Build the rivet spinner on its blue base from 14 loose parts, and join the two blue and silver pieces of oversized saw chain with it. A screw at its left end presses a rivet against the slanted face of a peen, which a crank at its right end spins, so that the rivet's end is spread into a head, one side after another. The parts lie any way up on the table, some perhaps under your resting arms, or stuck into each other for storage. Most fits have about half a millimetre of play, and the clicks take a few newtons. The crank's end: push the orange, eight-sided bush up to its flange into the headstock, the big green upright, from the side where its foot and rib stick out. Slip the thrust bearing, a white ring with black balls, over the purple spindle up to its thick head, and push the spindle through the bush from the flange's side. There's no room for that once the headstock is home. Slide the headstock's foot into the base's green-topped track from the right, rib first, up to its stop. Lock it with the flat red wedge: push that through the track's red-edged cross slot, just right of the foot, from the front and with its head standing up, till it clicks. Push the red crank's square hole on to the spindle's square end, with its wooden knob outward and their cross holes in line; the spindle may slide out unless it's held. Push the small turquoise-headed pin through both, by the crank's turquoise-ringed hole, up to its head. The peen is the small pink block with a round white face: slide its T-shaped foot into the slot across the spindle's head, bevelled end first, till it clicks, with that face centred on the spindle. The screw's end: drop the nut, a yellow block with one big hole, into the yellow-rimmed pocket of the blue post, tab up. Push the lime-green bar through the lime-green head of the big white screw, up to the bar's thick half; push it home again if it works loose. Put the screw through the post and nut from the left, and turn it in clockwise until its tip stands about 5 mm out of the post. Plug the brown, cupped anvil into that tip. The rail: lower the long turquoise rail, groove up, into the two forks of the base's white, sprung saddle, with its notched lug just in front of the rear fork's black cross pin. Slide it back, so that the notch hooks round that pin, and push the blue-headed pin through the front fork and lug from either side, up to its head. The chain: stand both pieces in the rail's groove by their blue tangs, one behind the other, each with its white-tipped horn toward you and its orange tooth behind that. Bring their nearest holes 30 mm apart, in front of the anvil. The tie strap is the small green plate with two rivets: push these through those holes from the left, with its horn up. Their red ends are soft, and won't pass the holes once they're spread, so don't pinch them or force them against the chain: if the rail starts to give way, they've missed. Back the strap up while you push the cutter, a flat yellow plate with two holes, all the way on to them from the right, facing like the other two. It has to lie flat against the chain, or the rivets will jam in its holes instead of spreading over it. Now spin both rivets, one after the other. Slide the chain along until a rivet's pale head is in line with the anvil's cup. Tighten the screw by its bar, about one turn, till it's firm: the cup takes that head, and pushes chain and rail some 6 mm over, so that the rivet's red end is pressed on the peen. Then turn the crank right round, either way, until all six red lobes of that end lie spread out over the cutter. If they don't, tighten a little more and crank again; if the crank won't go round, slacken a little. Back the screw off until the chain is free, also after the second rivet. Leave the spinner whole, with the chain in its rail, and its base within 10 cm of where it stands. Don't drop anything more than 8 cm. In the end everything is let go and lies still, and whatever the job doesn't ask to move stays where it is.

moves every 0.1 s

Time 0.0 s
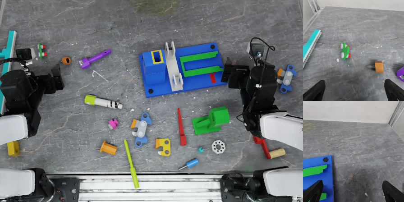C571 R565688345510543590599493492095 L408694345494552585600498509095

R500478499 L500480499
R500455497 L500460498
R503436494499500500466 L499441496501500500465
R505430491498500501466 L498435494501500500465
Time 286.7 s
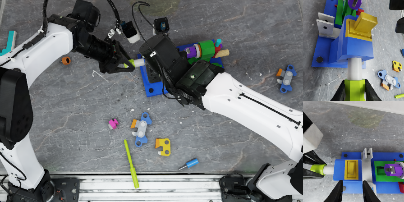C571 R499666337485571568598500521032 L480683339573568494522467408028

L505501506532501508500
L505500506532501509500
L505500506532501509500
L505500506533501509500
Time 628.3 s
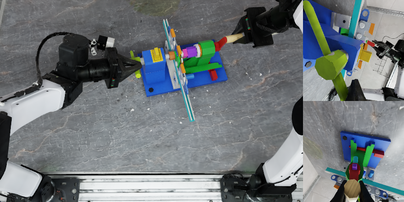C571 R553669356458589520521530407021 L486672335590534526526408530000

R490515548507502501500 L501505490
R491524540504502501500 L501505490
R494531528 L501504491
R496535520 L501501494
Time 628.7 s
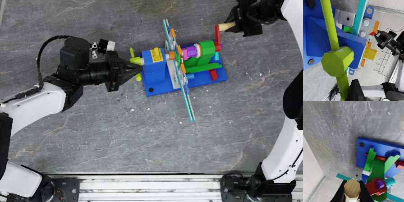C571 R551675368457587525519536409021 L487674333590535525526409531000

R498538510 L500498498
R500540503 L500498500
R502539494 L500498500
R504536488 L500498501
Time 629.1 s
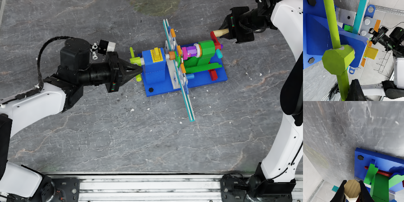C571 R550688369457587525518535408021 L487674333590535525527409532000

R505527483 L500498501
R506514484 L500498501
R505502492506499499500 L500498501
R503499497506499499500 L500498501
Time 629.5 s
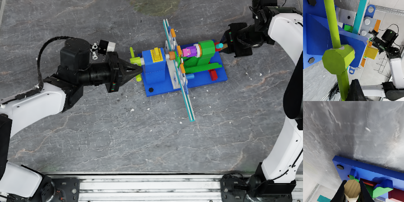C571 R551696362457588522517532407020 L487674333590535525527409532000

R504498496504499499500 L500498501
R504498494503499499500 L500498501
R505499491 L500498501
R505499489 L500498501
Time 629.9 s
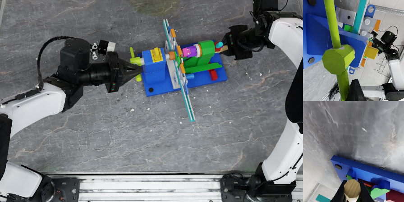C571 R551696361457587524517534408020 L487674333590535525527409532000

R505499489 L500498501
R505499488
R505499488
R505499489
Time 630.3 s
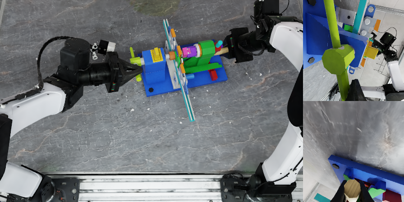C571 R552697359457587526518536408020 L487674332590535525527409532000

R504498491
R504498492
R503498492
R503498492
R503498492
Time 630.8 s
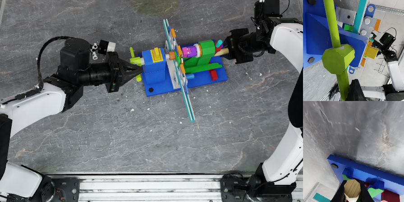C571 R552697359457587526518536409020 L487674332590535525527409532000

R503498493
R502498495
R501498496
R501498498
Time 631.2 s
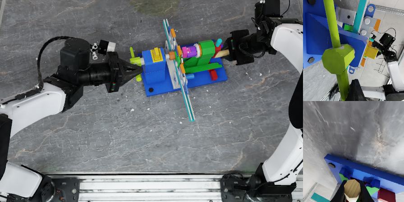C571 R552697357458587524519535408020 L487674332590535525527409532000

R501498499
R500498500
R500498501
R500498502
R500498502
R500498502
R500498502
R500498502
R499498502
R499498502
R500498502
R500498502
R500498502
R500498502
R500498502
R502496490 L500501499
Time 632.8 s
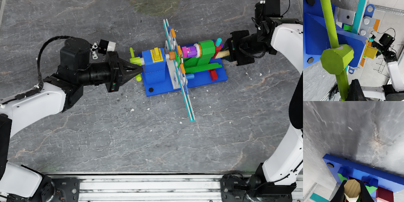C571 R553697356458588524519534408020 L487674333590535525526409532000

R505493478 L501502498
R507486470 L501503498
R507481470 L501504497
R505474476 L501506497
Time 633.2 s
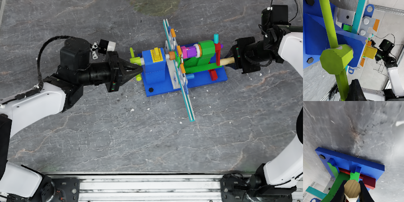C571 R555692347459588524519534408020 L487674333591534525526409531000

R503470480 L501507496
R502466488 L501508495
R500464494 L500511494
R498462504 L500512494
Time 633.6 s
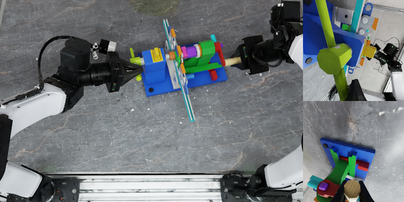C571 R556682343460588524520534408020 L487673332591534525526408530000

R496461510 L500512495
R494464519 L500512495
R493471525 L500514495
R493484529497501501500 L499515495
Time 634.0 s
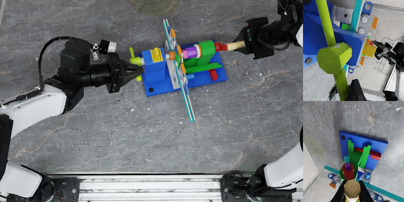C571 R554670350459587526521537409020 L487673332591533525525408529000

R493492530496502501500 L500516494497499502500
R492497536 L500516495497499502500
R492504539 L499516495496499502500
R492513540 L499517495496499502500
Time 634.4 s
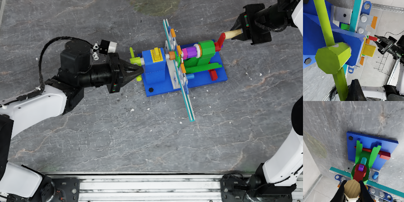C571 R553669359459588523521534408020 L488673332591532525525407528000

R492521540 L499517495496499502500
R492530535 L499517495496499502500
R493537531 L499515495496499502500
R495545523 L499513497496499502500
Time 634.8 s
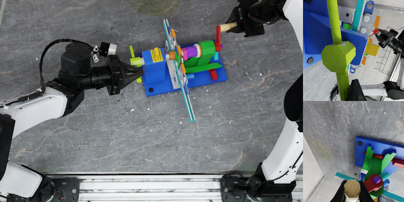C571 R551673367458587525519536409020 L487675331591533525526408529000

R496552516 L499510498497499501500
R499556505 L499507499
R501559496 L499505500
R503555485495500499500 L499504500
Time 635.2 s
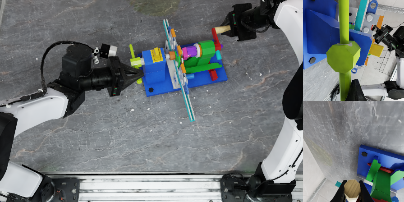C571 R550684370457585530518541410020 L488676331591533525525408529000

R505547477494500499500 L499504500
R505535474494499499500 L499504500
R503518482496499500500 L499503499
R501503491 L499503499
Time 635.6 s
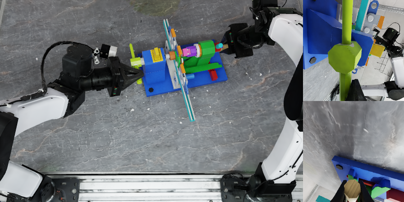C571 R552696362459589522519532407020 L488677330591533525525408530000

R501500495503499501500 L499502499
R501501493503499501500
R500501494503499501500
R500501494
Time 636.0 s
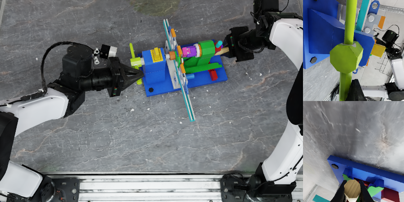C571 R552696359459588523519533407020 L488677330591534525526408530000

R500501494
R500501493
R500501495
R499501497
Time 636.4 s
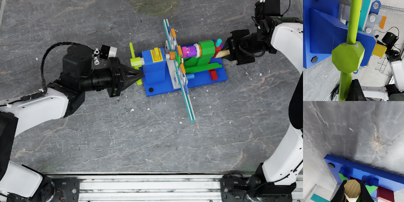C571 R553696357459588524519534408020 L487677330591534525526408531000

hold
hold
hold
hold
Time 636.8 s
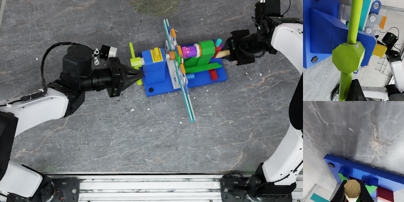C571 R553696357459588524519534408020 L487677330591534525526409531000

hold
hold
hold
hold
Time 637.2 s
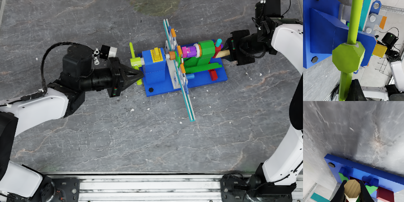C571 R553696357459588525519535408020 L487677330591534525526409531000

hold
R502498487 L500500500
R505495476 L501501500
R507488468
R507481470 L501502500
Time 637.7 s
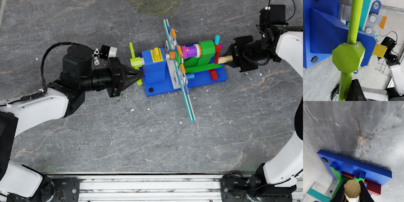C571 R554694350458587525519535408020 L487677330591534525526409531000

R505473476 L501503499
R504469480 L501504499
R502464487 L501504499
R500461493 L501505499
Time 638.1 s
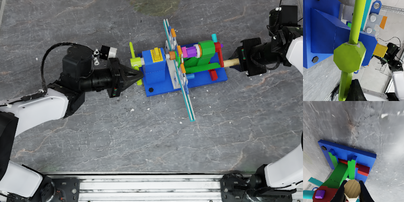C571 R556686344459588525520535409020 L487678330591534525526408531000

R498459503 L502505499
R497458511 L502506499
R496461520 L501507499
R495467527 L501507499
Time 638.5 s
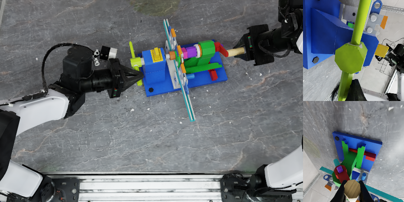C571 R555672347458586527520538410020 L487678330591534525526408530000

R494482531497501500500 L501507499
R494491532495502499500 L501507498
R493496536497503499500 L501507499
R492503540499503499500 L501506499
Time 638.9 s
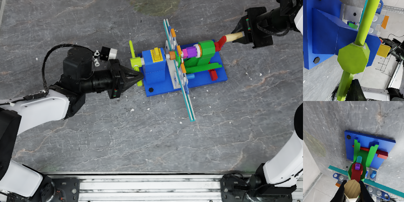C571 R553669356457587523521535409020 L487679330591534525526408530000

R493513539500503499500 L501505499
R493520539 L501503499
R493530534 L502502500
R494538532 L502500500
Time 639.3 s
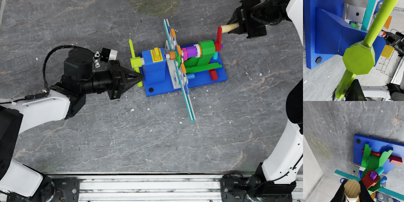C571 R551672365456587525520536409020 L487680329591534525526409531000

R496546524
R497552517
R499556505498501498500
R501561496496501497500
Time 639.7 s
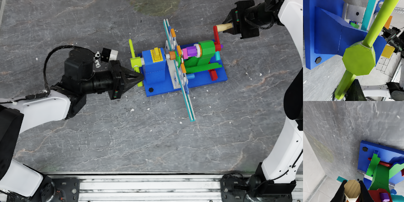C571 R550680370455584530518541411020 L488680329591534525526409531000

R502551493495501497500
R504545483492501496500
R506538477492501496500
R507536473491501496500
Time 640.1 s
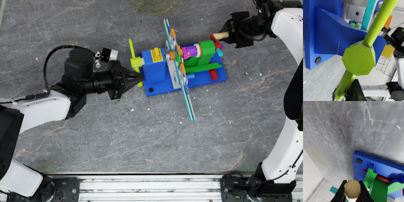C571 R551690368456585530518541411020 L488680329591534525526408531000

R506525477492501497500
R506514481495500497500
R505509483497500497500
R505509481496500497500
